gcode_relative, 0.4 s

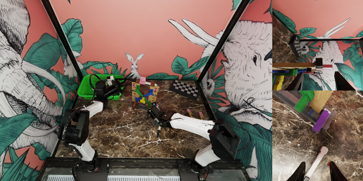R 280 -109 97, 55 -8 -83, 26 -93 27, 43. L 453 124 276, 63 -78 1, -1 0 100, 55. Camera -122 54 879, 64 0 -77, 1 -100 1

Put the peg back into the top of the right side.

T1 G91 G1 X-11.6 Y-12.0 Z-0.4 A-5.9 B10.7 C9.8 S43.3
T2 G91 G1 X0.0 Y0.0 Z0.0 A0.0 B0.0 C0.0 S55.8
